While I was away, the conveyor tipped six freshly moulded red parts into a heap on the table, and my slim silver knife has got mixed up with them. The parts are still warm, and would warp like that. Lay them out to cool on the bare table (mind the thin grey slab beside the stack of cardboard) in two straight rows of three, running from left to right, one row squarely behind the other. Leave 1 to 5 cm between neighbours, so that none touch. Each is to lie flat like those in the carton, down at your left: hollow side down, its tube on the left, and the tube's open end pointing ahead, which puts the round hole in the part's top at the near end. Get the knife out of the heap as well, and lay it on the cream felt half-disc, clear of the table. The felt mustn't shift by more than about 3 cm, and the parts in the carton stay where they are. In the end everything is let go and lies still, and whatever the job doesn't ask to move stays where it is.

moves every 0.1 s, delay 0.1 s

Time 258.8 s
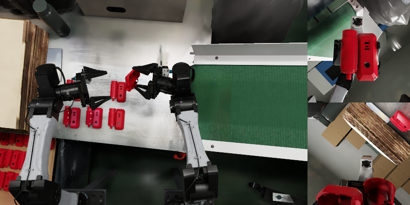C582 R481714300407522528494566425071 L462704290595521522496437578094

R500503500
R500503500
R500503500
R500503500 L510501501501500502500
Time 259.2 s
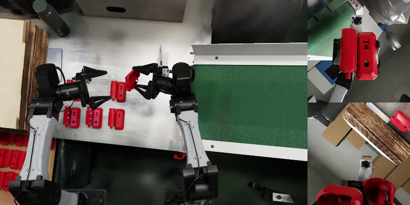C582 R481714300407522528494566425071 L462704290595520522496437577094

R500502500 L520503503501500503500
R500502500 L532504506501499504500
R500502500 L534506508501497505500
L526507510500495505500
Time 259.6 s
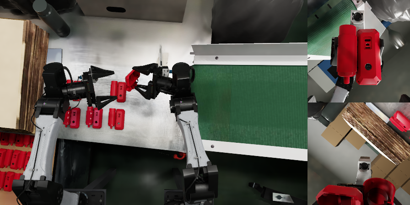C582 R481714300407523527494566425071 L471704290596521518500436577094

L519506512500494504500
L514506513501494504500
L511508513501494503500
L510510512500495503500
